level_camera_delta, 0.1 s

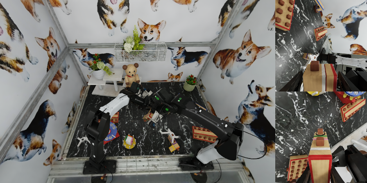R 97 660 386, -39 88 27, -78 -47 41, 31. L 105 672 437, 88 43 -19, 37 -89 -27, 61. Camera 884, 0 76 65, 100 0 0

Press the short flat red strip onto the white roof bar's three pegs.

R500500500500500500469 L500502502501499501501
